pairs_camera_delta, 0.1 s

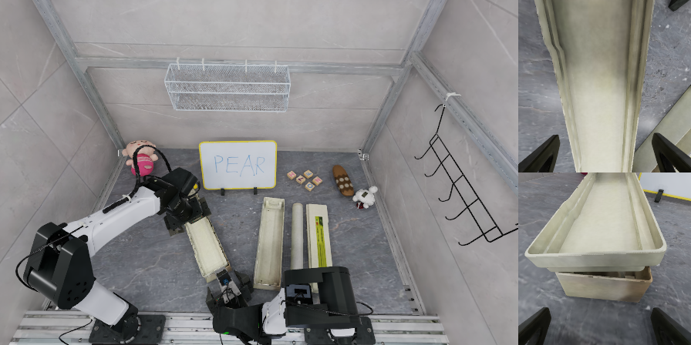R -114 347 796, -49 -33 80, 84 -41 35, 92. L -212 166 837, 17 50 85, 87 -47 11, 93. Camera 869, 2 -64 -77

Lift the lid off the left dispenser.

R: position x=-7 y=-7 z=+4 rotation rx=+0.0 ry=+0.4 rz=+1.3 grip=+1 | L: position x=+2 y=+5 z=+6 rotation rx=-1.3 ry=-0.7 rz=-0.1 grip=+1
